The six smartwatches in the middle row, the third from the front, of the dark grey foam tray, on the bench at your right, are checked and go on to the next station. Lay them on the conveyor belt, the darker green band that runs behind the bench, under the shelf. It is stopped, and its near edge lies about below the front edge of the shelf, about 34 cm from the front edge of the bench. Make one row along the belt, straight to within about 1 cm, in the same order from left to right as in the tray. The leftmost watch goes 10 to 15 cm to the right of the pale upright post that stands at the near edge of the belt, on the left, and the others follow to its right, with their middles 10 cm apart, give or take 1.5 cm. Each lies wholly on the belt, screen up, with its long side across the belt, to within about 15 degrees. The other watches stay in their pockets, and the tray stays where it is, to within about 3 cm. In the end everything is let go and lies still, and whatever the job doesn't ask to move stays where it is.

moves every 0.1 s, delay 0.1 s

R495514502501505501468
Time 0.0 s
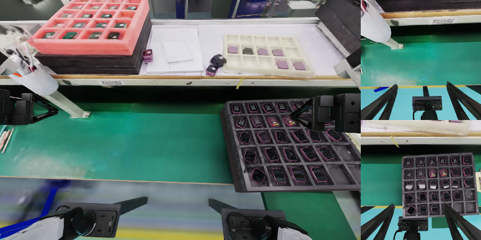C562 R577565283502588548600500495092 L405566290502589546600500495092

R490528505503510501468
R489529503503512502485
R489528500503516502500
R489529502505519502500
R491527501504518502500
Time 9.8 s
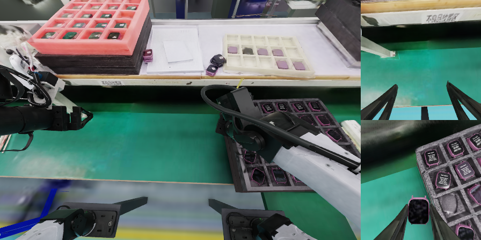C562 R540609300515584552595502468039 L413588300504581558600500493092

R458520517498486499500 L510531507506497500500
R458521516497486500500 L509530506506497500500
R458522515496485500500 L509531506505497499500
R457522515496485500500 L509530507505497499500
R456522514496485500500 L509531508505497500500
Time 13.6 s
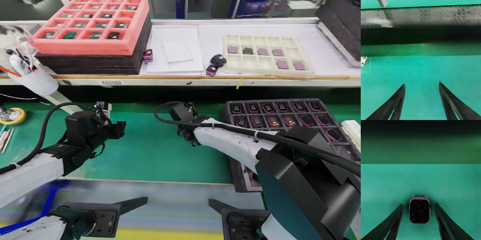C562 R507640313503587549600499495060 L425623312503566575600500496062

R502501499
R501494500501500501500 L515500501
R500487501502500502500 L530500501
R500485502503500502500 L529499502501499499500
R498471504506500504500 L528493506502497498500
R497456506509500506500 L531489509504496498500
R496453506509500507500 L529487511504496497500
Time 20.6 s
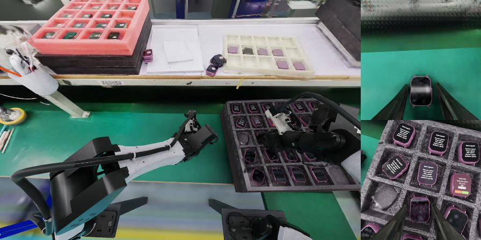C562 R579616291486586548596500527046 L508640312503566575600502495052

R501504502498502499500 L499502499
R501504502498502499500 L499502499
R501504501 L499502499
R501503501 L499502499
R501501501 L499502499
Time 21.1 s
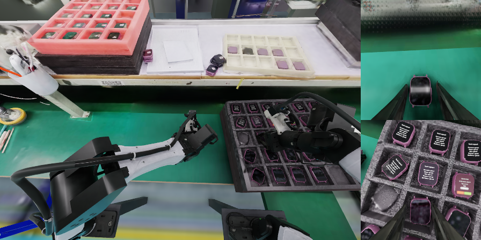C562 R578617291486587548596501527046 L508640312503566575600502494052

L499502499
L499502499
L499502499
L499502499
L499502499
R501500500500500500495 L499502499499500500495
R501500500500500500495 L499502499499500500495
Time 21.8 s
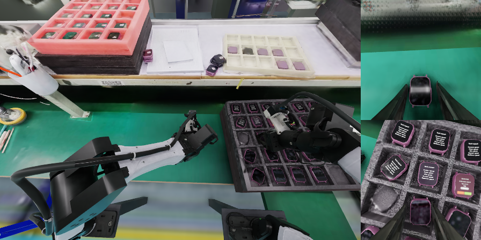C562 R578617292487587547597501526045 L508640312503566575600502494051

R501500500500500500492 L499502499499500500492
R500499500500500500492 L499502499499500500492
R500499500500500501492 L500501498499500500492
R500498500501500501495 L500501499500500500492
R499498500501500501495 L500501499500500500492
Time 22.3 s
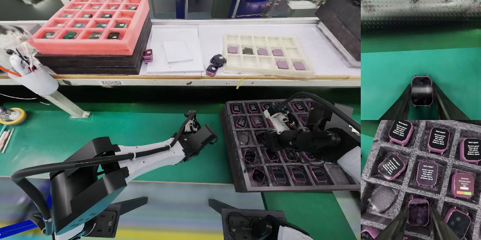C562 R579618292487587547597500526039 L508640312503565576600502494039

R499498500500500500506 L499501499499500500492
L500501499499500500495
L500501499500500500506
R501495501502500500500 L502488500501500497500
R501492502 L503478502502500495500
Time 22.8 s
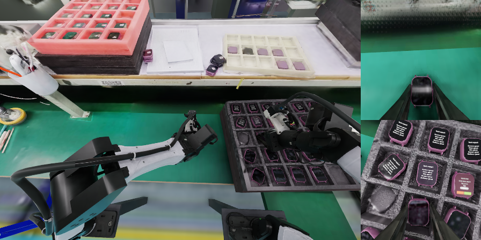C562 R579618292487587547597500526039 L508640312503565576600502495039

R500491503503500499500 L504471503503500494500
R499484503506499498500 L505472503503499494500
R500479503508500497500 L505473503504499495500
R500479503508500498500 L504473505505498495500
R500479503508500498500 L503473506505498495500
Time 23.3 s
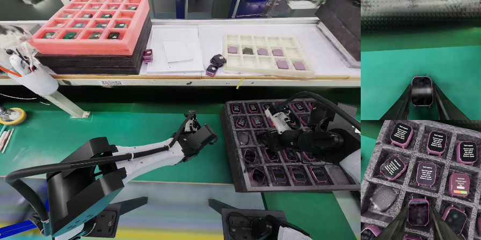C562 R579616292489586549597498525039 L508640311505567574600501493039

R499482503507499498500 L503473506505498495500
R499481502507499498500 L503473506505498495500
R499481502507499498500 L503475505505498496500
R499481502507499498500 L502482505504498497500
R498481502507499498500 L500490504503498499500
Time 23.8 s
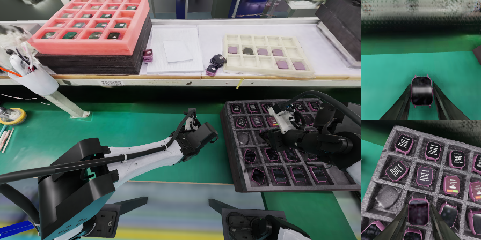C562 R579612292490584554597495525039 L509635312507565575600497493039

R498483502506499498500 L499495504
R499486502505499499500 L500496503
R499489502504500499500 L501496502
R499490502504499500500 L502497502
R499490502504499500500 L502497502
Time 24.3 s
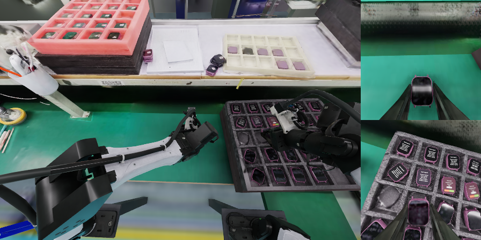C562 R579609292491583556597493525039 L508634313506564577600497495039

R499490502504499500500 L502498502
R498491502503499500500 L502498501
R498493502 L502499501
R498495502
R499496502
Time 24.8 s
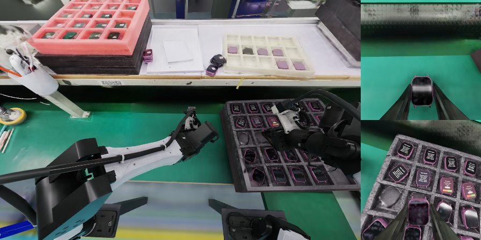C562 R579608292492582557597492525039 L509633313506563577600497495039

R499496502
R499498501
hold
hold
hold
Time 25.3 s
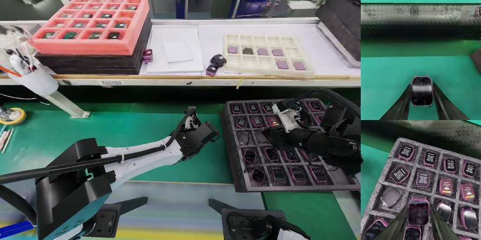C562 R579607292491581558596492525039 L509633313506563577600497495039

R491496502500501500500 L485501502
R482493505499503500500 L470501505
R476490507499504500500 L457504504498501502500
R477491508498507500500 L450505505497501504500
R478493507497509500500 L451507504497502504500
R479495507497510500500 L454508501496504504500
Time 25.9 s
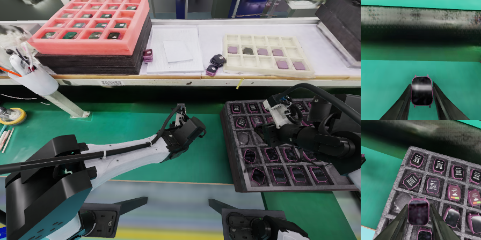C562 R569603295489581558596494526039 L497631317505561579600494498039

R479498508497510499500 L454509500496504505500
R479501508497510499500 L454510500496504505500
R480504509496510499500 L455510500496504504500
R481507509496511499500 L455510500496504504500
R480508509496511499500 L455510499496505504500
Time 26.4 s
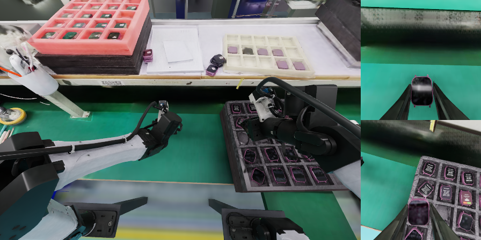C562 R557600298490581557598496522039 L479631320503562579600496499039

R480508509496510499500 L457510499496505503500
R480510510496510499500 L457511498495505503500
R480512510497510498500 L457511498495505503500
R480514510497510498500 L459511497495506503500
R480515511498510498500 L459510497496506503500
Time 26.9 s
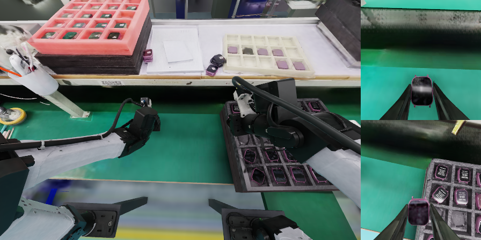C562 R545602301493584554599498516039 L461631324502562578600497500039

R481516512498510498500 L460511497496506503500
R481517511498510498500 L460511497496506503500
R481519511499510498500 L461511497495507502500
R481520512499510498500 L461511496496507502500
R482521511499509498500 L463510496496507501500
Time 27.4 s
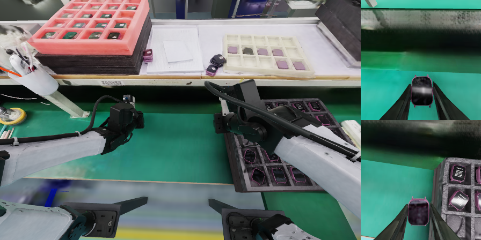C562 R534608304495586552600500509039 L442631328500563578600498501039

R482522511499509498500 L464511496496507502500
R482522510499509498500 L465511496496507501500
R483522510499508497500 L466511496496507501500
R483523510500508497500 L466510496496507501500
R482524510500508497500 L466509497497508500500
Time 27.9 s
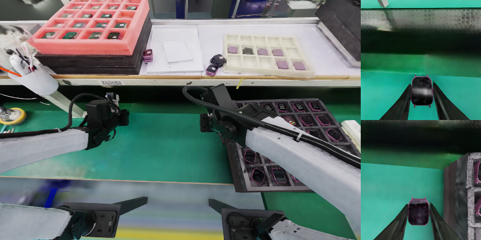C562 R525615307497587549600501503039 L423631331498564577600500503039

R482524509500508498500 L467509498497508500500
R483525509500507497500 L468510501497508500500
R483526509500506497500 L470510506498508500500
R483526509501504496500 L471511510498508499500
R484528508501504496500 L475518516497508499500
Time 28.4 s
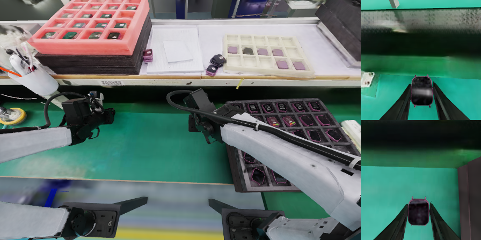C562 R516622309499588548600502498039 L405631333497564577600501503039

R485529507501503496500 L480522521497508498500
R487529506501503496500 L485524523497507498500
R493523504501503496500 L493520514497507498500
R497521503501503496500 L498520513497506498500
R498519504502503496500 L502520513497506498500
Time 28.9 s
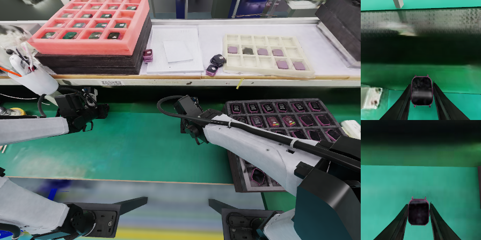C562 R509631311499588548600503498039 L395634342499564577600502501039

R499521503501502495500 L502521514497505498500
R500522500500502495500 L502522510496504498500
R501520500500502495500 L502520508497504498500
R502517501501502495500 L503519506497504498500
R502517500501502495500 L503519505497504498500
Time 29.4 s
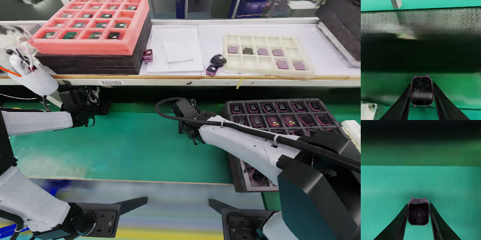C562 R507634312499588548600503497039 L394636349499564577600502499039

R502517500501502495500 L503518504497504498500
R503518499500502495500 L503518504497504498500
R504518498500502495500 L503518503497504498500
R504517498500501495500 L504518501497504498500
R505515498500501495500 L505518498496504498500
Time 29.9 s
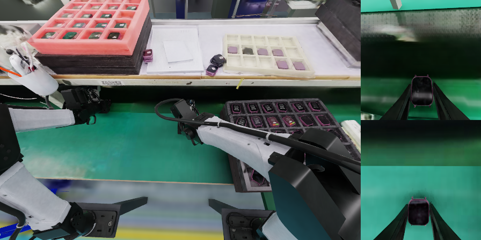C562 R506636313499587549600504496039 L393637352499564577600502499039

R506515497500501494500 L505517497496504498500
R506515497500501494500 L505516497497504498500
R506515497500501494500 L505516497497504498500
R506516497499501494500 L505517496497504498500
R506514496499501495500 L504513497497503498500
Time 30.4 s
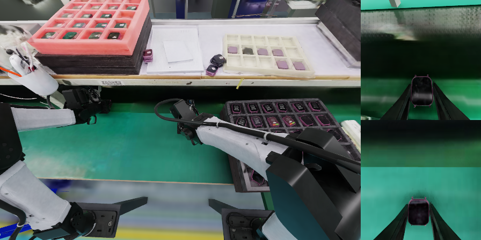C562 R506637313499587550600503496039 L394639352501565576600501498039

R505509497499501496500 L502507498
R504504497 L500502499
R503503497
R503504497
R502503497
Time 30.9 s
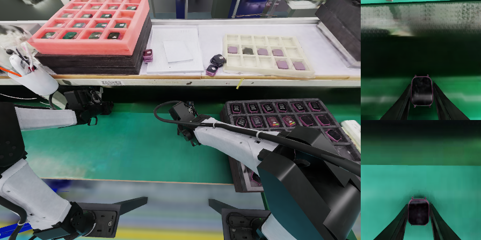C562 R507639313503587550600499496039 L395641351503566575600500496039

R501503498
R500501498
R500501499
hold
hold
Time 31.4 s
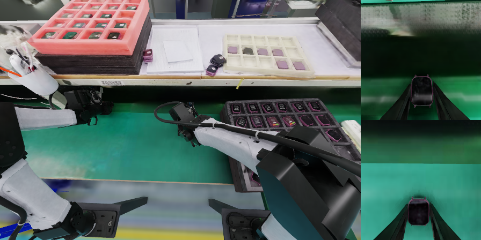C562 R507640312504587549600498495039 L395641351503566575600500496039

hold
R500500500500500501522 L500501499500500500522
R500500500500500501522 L500501499500500500522
R500500500500500501513 L500501499500500500513
hold
hold
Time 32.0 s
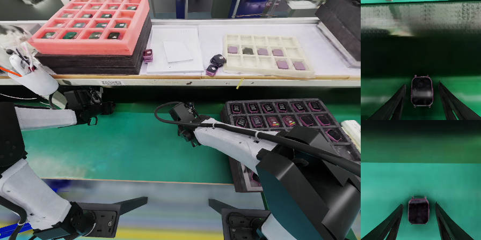C562 R507640312504587549600498495060 L395641351504566575600500496060

hold
R498491502502500502500 L499495495501499500500
R496482504504500503500 L499489491503499501500
R495468506507500505500 L498484479504500501500
R494453508510500508500 L499480467504500501500
R493450508510500508500 L499478470503500501500
R504455504508500507500 L505475470504501501500
R516464499505500504500 L511475467504502501500
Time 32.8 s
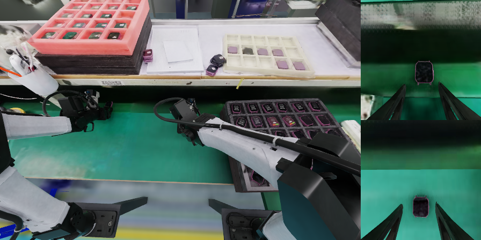C562 R506632313500584554600503495060 L393640343502565576600500497060

R524469496503499502500 L513478461504502500500
R529468497503500501500 L520478464504501500500
R531468497 L527480466503501500500
R529469495502500500500 L529481469
R529470495502500499500 L536483476
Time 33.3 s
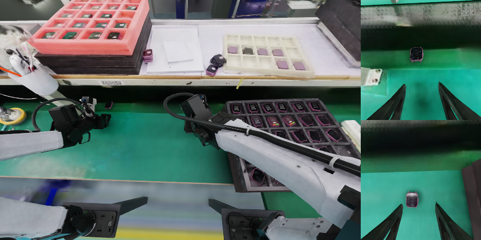C562 R516622310499583555600505493060 L401634327504564577600500495060

R529470495503500499500 L539487481502498499500
R530471495503501499500 L540490484502497498500
R531471495503501499500 L539491487501496498500
R531472495 L539490490502495498500
R530473494502500499500 L538490491502495498500
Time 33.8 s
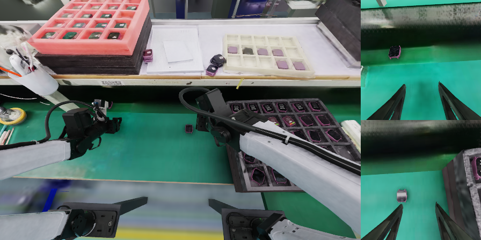C562 R527615308502583556599505489060 L417631323507564577600500491060

R531475493502500498500 L537492490501495498500
R531476493502500498500 L536492490501494498500
R532478493502500499500 L536490492502494499500
R533479492502500499500 L537487495503494498500
R533481491502500498500 L537484499504494498500
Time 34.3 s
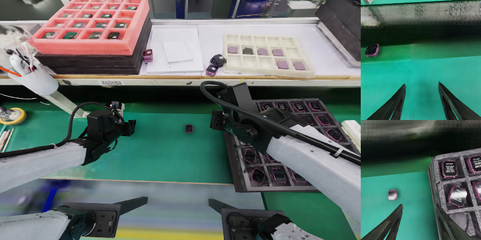C562 R539608305506583556599503485060 L435632318508566575600499490060

R532483491 L537482502505493497500
R533485491502499498500 L538485502504493498500
R534488490502500498500 L539489500503494498500
R533489489 L538490500503494498500
R532491489501499498500 L538488500504494497500
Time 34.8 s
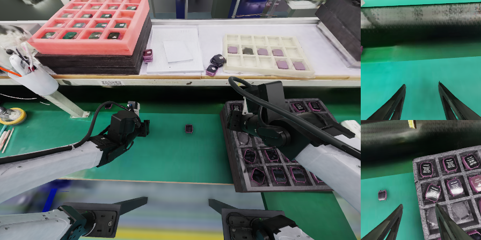C562 R554604302510582556598502480060 L454629317508565576600499491060

R533492489501499498500 L539488500503494497500
R532493490 L539489499503494497500
R532493489501498498500 L540488499504494497500
R531493489502498498500 L541488499504494497500
R530494489502498498500 L540488499504495497500
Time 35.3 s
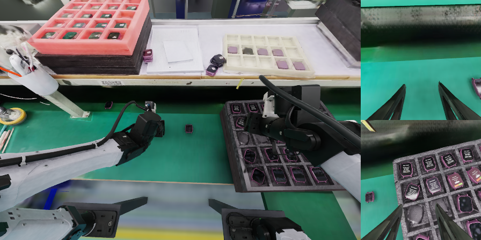C562 R567603299513582556597501476060 L470628316508565576600498492060

R530494490502498498500 L540488499504495497500
R531493491502498498500 L541488499503495497500
R530493492502498498500 L541488498503495497500
R530493492502497497500 L542488498504495497500
R530495492503497497500 L542489498504495497500
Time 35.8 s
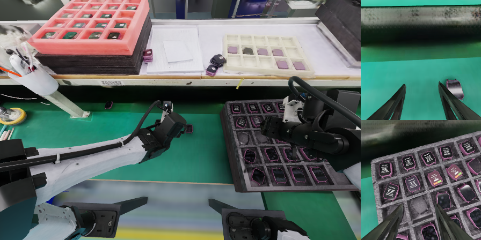C562 R581604295517582554596499471060 L487627315508565576600497492060

R529495492503497497500 L542490497504496497500
R524500492503497498500 L538495497504496497500
R519502494503496498500 L532498497504496497500
R514504495502496498500 L525501496503496498500
R511503497502496499500 L519500496503496498500
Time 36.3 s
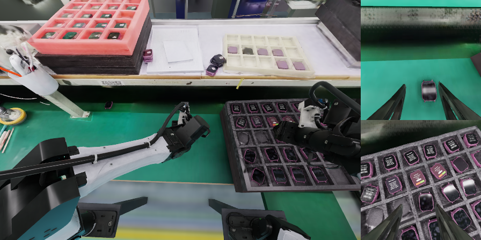C562 R593606291520582554595498469060 L503628314508564576600496493060

R509502498502496499500 L517498497504497498500
R507502498501496499500 L514496498504497498500
R504504499500496500500 L509498498503497499500
R502505500499497500500 L505499498502497500500
R501507500498497501500 L502501497502498501500
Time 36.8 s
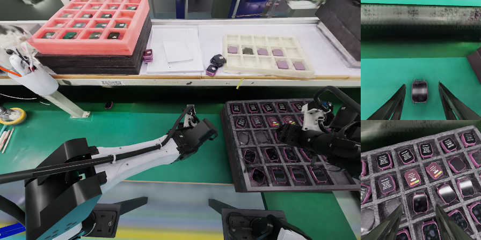C562 R596608291519581555595498470060 L508631313508564576600495494060

R501508500498498501500 L502502497
R501508500498498501500 L502503497502498501500
R501504500 L502501497
L502499497
L503495497
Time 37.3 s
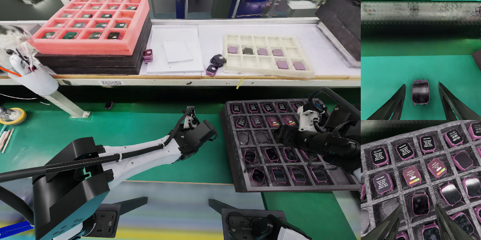C562 R596611290517583552596498471060 L508633313506565576600496495060

R501499500 L503494497
L503494497
L503494497
L503495498
L501496500
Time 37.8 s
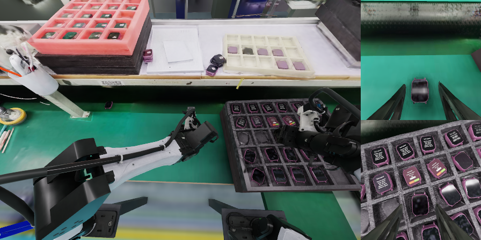C562 R596611290517583553596498472060 L508633312506564577600497495060

L500497501
hold
hold
hold
hold
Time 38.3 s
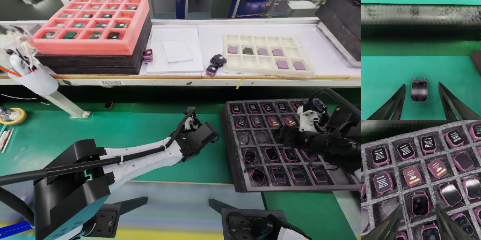C562 R596612290517583553596498473060 L508632312505563578600496496060

R501506500498500501487 L500506500499501501492
R501511500496500502487 L499511500498501502492
R500512500496500502493 L499512500498501502495
R500510500496500502500 L498514499498501503500
R500507500497500501500 L498513499498501503500
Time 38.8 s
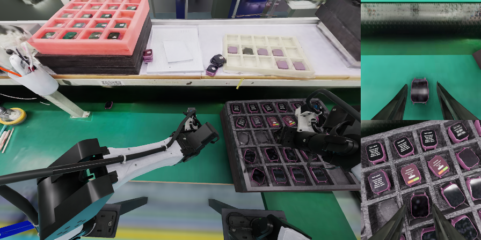C562 R596614290515585551596499472048 L508634312504564577600498496053

R500507500497500501500 L498512499498501503500
R500506500 L498511499
R500505500 L499510499
R501506500498500501500 L498511499498501502500
R501507500497500501500 L498512499498501503500
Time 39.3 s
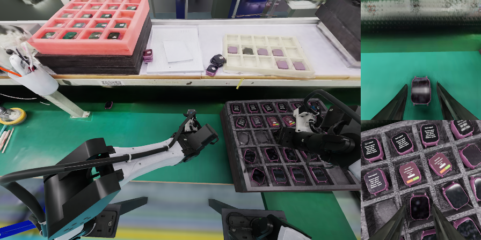C562 R596616290515586549596499472048 L508637312503565576600500496053

R501506500 L498510499
R500504500 L499507500
R499503500 L499504500
R499503500 L500504500
R499503500 L499504500
R499503500 L499504500
R499503500 L499504500
R499502500 L499503500
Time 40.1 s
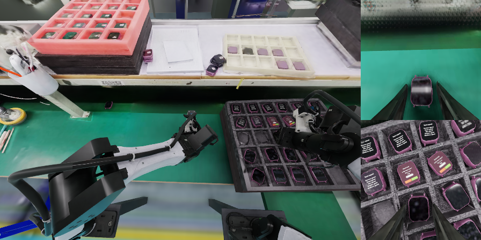C562 R597617290514587548596499472047 L507639312502565576600501496053

R500502500 L500502500
R500502500
R500502500
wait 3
R500502500
hold
R500502500500500500495 L500501499500500499495
R500502500500500500495 L500501499500500499495
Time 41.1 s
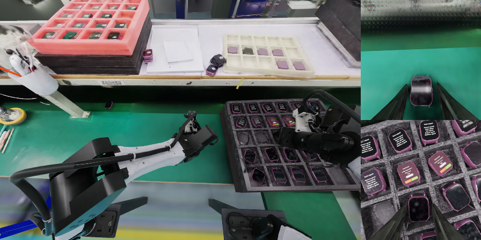C562 R597617290514587547596500472046 L507640312502566575600502496052

R500500499500500500492 L499501499500500500492
R500499499500500500492 L499501500500500500492
R500498500501500500492 L499501500500500500492
R500500500500500500492 L500500500500500500492
R500500500500500500495 L500500500500500500492
